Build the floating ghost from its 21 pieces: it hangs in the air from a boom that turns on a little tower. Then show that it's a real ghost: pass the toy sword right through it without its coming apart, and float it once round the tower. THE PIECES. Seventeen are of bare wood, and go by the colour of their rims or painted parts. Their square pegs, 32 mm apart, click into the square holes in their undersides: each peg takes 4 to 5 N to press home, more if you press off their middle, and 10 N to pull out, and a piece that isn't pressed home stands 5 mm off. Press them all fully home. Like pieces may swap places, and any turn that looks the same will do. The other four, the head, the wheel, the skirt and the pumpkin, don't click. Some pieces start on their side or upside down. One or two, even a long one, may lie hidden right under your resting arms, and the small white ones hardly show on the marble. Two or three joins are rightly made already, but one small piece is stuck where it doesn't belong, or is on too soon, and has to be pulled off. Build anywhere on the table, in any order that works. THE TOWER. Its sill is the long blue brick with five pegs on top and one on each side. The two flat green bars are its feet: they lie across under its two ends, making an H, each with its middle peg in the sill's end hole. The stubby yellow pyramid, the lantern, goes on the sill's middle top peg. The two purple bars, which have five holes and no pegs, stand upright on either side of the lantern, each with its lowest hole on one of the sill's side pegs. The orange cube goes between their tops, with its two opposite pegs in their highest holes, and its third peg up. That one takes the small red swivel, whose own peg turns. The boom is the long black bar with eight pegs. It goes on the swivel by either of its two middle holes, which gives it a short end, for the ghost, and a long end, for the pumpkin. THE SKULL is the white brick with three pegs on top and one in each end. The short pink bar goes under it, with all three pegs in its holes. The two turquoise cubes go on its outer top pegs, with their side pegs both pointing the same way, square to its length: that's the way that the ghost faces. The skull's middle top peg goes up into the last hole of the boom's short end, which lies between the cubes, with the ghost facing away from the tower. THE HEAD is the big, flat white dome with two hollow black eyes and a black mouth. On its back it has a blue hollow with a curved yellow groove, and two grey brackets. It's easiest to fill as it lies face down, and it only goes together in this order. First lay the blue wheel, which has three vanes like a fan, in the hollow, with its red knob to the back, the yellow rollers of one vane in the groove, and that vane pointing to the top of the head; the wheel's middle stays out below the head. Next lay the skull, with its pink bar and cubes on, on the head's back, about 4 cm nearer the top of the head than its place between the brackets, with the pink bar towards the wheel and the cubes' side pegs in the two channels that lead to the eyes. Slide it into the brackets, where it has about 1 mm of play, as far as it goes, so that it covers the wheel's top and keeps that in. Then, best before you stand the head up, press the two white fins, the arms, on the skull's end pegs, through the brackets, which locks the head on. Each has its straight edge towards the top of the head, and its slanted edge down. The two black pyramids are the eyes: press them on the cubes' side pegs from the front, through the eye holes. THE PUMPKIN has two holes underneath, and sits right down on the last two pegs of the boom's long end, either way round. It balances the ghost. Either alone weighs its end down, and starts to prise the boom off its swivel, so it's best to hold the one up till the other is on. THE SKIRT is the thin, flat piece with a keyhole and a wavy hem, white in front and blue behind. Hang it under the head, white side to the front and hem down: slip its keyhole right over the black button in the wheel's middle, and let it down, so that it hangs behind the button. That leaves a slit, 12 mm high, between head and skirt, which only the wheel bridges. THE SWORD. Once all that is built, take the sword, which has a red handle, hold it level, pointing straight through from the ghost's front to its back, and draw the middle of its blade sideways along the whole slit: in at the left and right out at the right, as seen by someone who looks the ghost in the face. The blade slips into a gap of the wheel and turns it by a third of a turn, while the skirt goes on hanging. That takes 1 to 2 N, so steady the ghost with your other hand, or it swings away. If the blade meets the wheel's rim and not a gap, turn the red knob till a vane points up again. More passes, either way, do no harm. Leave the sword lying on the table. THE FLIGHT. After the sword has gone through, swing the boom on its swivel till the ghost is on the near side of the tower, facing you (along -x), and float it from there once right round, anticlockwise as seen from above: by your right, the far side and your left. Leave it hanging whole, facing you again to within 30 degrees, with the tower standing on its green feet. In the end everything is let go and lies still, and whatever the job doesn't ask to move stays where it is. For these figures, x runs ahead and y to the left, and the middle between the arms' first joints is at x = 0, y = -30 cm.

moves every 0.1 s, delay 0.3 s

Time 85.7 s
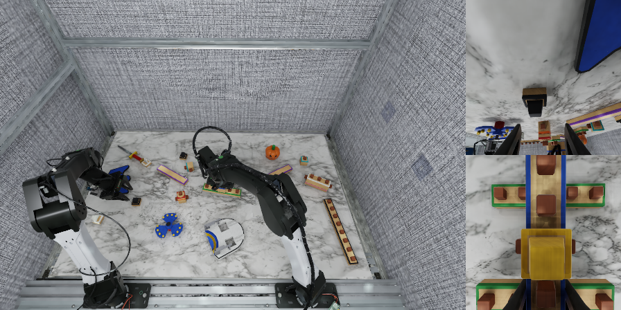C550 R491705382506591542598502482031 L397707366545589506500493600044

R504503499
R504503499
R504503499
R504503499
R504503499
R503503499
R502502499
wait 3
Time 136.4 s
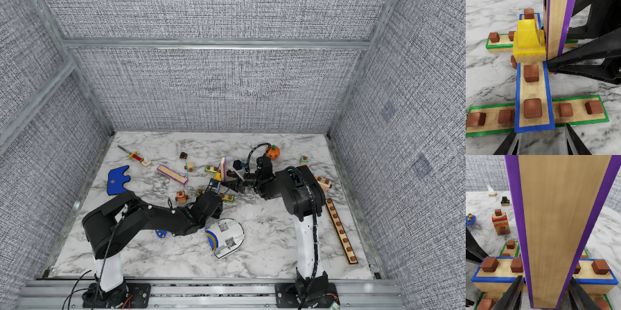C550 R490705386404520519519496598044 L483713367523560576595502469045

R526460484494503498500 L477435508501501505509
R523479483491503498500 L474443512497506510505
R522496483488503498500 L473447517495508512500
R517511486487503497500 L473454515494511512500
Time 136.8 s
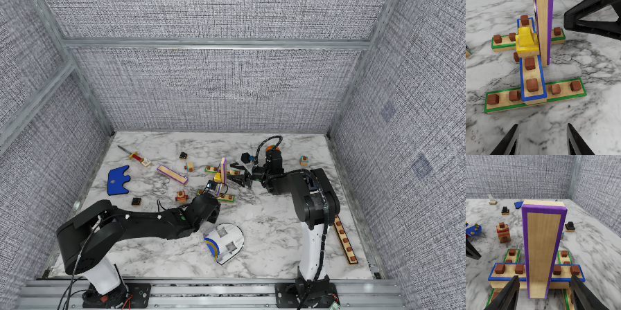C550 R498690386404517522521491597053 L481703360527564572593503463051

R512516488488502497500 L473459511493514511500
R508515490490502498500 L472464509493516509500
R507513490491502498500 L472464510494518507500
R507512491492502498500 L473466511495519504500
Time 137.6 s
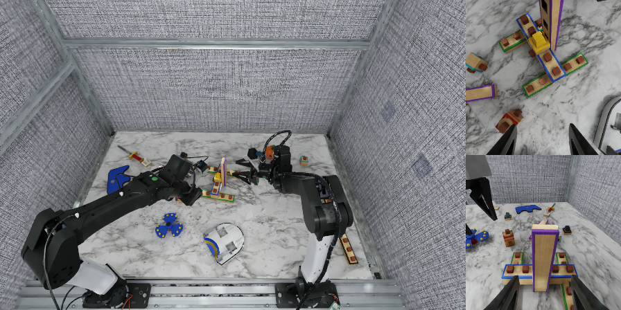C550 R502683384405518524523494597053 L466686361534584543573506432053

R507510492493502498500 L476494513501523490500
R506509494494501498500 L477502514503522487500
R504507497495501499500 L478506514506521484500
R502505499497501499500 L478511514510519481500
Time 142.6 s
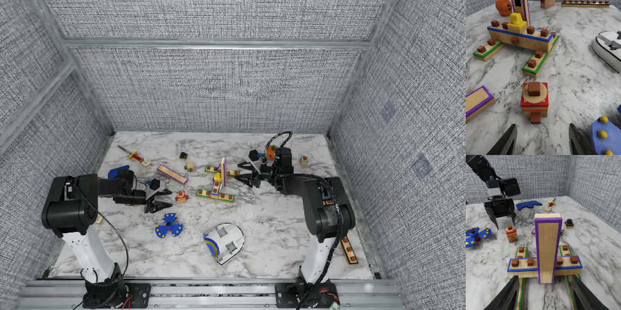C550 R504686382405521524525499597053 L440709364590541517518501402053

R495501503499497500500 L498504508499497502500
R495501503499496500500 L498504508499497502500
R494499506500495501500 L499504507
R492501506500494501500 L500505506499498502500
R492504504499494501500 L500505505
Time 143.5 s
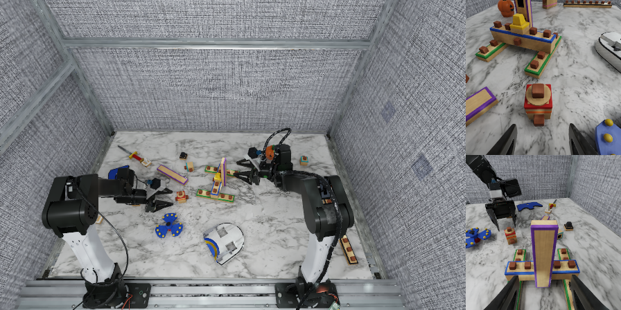C550 R503684383405521522522498597053 L440709365589541518519501402053

R496505502499497501500 L497505505498498502500
R496505502499497501500 L497504505498498502500
R496505502499497501500 L498504505498498502500
R496505502499497501500 L497504505498498502500
R496505502499497501500 L497504505498498502500
R496505502499497501500 L497504505499498502500
R496505502499497501500 L497504505499498502500
R497504501 L497504505499498502500
R498502500 L497504505499498502500
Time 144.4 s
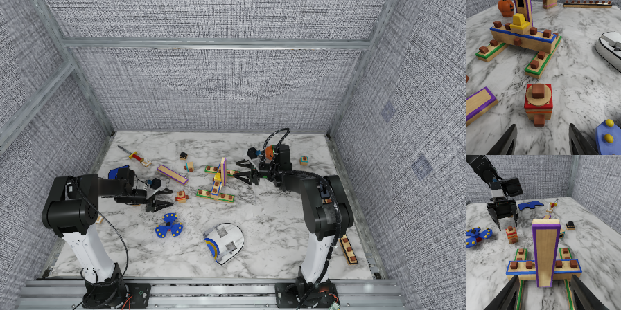C550 R503685383405522521521499598053 L440709365589541518519501402053

L497504505499498502500
L498504504499498502500
L498504503
L498503503
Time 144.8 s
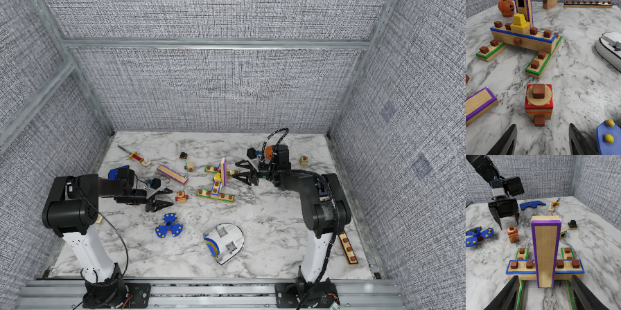C550 R502686383404521519520500598053 L440709365589541518519501402053

L498503502
L498504501
L498504501
L498504501
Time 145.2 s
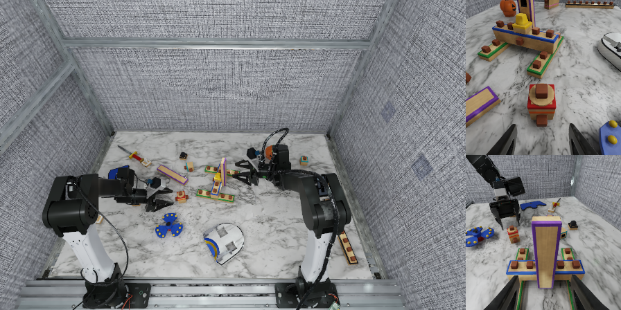C550 R502686383404521519519500598053 L440709366589541519520501402053

L498504501
L498504501
L498503501
L498503501
L498503501
R492501502 L505506502
R486502503 L511509504
R486502504 L511509503
R488502505 L511509504
R491502508499504499500 L508508506
R491502509499504499500 L508507507
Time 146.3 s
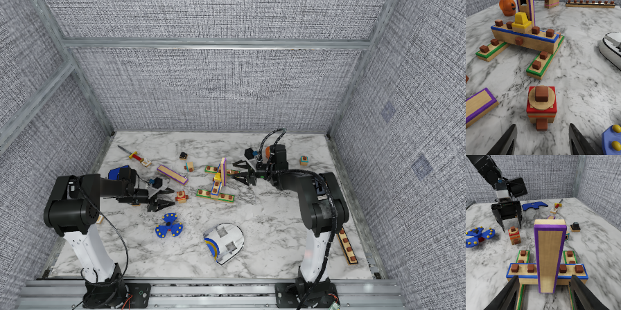C550 R499686383403520516516499599053 L442710366589541518520500402053

R492502509499504499500 L507507507
R493502508500504499500 L508506506
R496502508500505499500 L504505506
R496502508500504499500 L504505505
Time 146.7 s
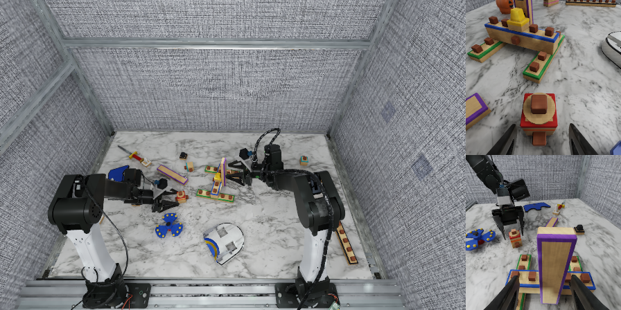C550 R495687383403520515515500599053 L446712366589541518520500402053

R495502508500504500500 L505505505
R496502508499504500500 L505505504
R498501507499504499500 L503504504
R500500506500504499500 L500503504
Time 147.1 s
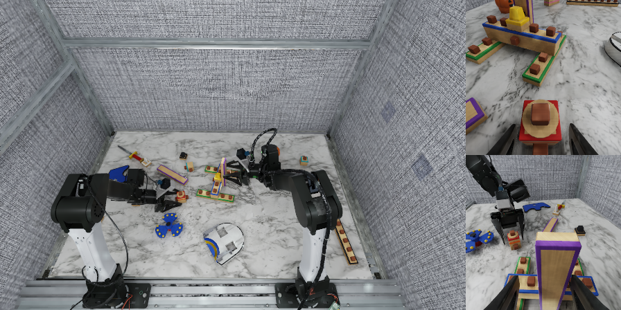C550 R493688384403520515516499599053 L448713367589541518520499402053

R501499506500504499500 L499502504
R501500505499504499500 L499502503
R501500505500504499500 L499502503
R502500505500504499500 L499502502
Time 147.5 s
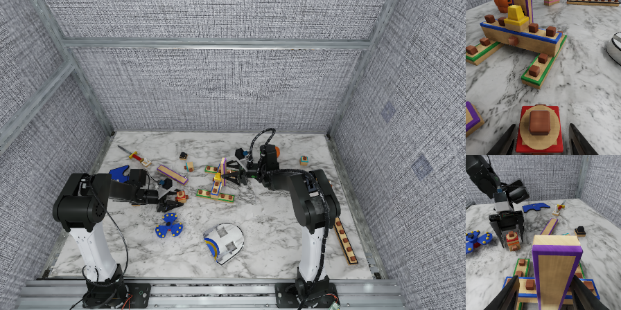C550 R491688384403520515516500599053 L449714368589541518520499402053

R502500505500504499500 L499502502
R502500505500504500500 L499502502
R502500505499503500500 L499502502
R502500505499503499500 L499502502
R502501504499503499500 L499502502
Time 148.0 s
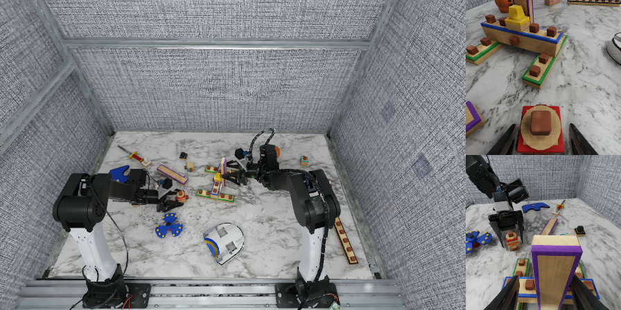C550 R491688384403520516516500599053 L449714368589541518520499402053

R502501504499503499500 L499502502
R502502504499503499500 L499501502
R502502504499503499500 L499501502
R502502504499503499500 L499501502
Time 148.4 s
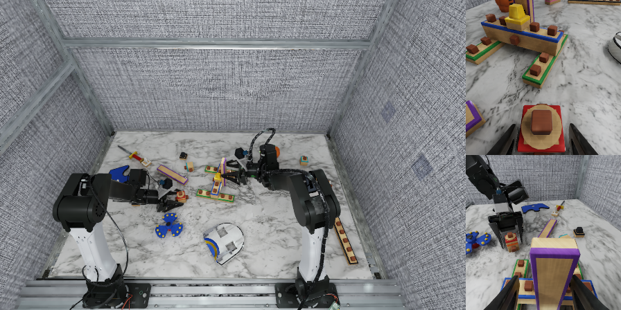C550 R491688385403520516516499599053 L449714368589542519521500402053

R502502504499503499500 L499501502
R502502504499503499500 L499501502
R502502503499503499500 L499501502
R502501503499503499500
R501501502
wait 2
R501500500499501500460 L500499500500500500460
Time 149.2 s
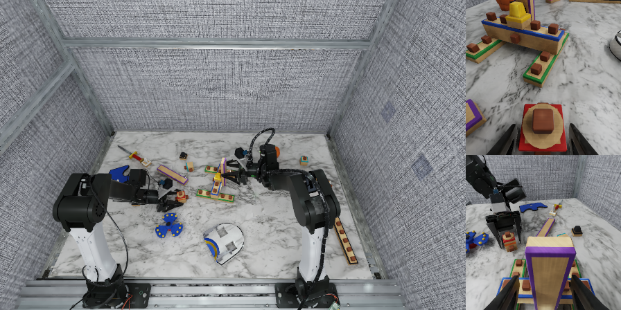C550 R491688385404521518518499598053 L449715368588543519521500402053

R501500499499500500460 L500500500500500500460
R501500499499500500467 L500500500500500500467
R501500499499500500471 L501499500500500499470
R501500499499500500471 L501499500500500499470
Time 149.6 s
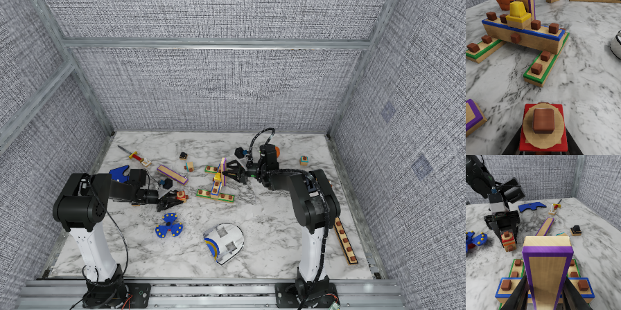C550 R492688386404521519519499598032 L449715368588543519521500402032

R501500499499500500471 L500499500500500500470
hold
hold
hold
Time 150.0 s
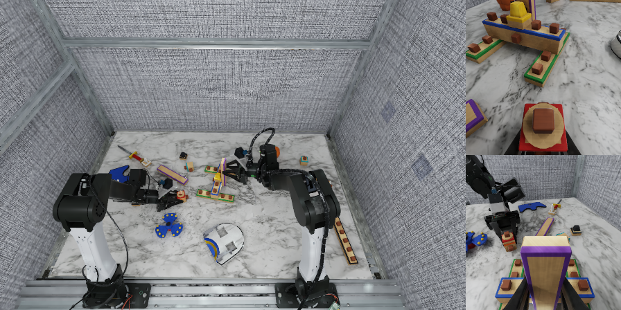C550 R492688386404521519519499598030 L449715368588543520521501402031

hold
L500494499
R500500500 L501488499
R500500500500498500490 L506475503500500499490
R500500501500497500490 L511461507
R500500501500497500490 L510462510503501498490
R499500500500496500490 L515459516504501497490
R498501500501495501490 L519461517502501496490
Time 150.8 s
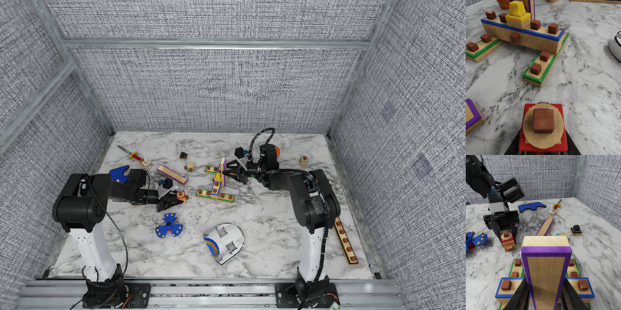C550 R492688386404521519519500598030 L449714368588543518521498402031

R498501500501494501490 L524458518501501495490
R499501500501494501490 L527453520503502494490
R499501500500494501490 L527450522503502494490
R499501499500494501490 L526448523503501494490
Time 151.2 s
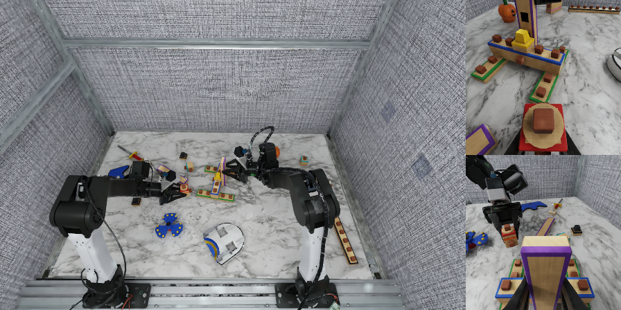C550 R491688386404522517517500598030 L454705372589542518520499402031

R499501498500495501490 L519458517503501495490
R499501498501495501490 L519460514502501494490
R499501498501495501490 L521460515501502494490
R499501498500495501490 L525455518502503493490
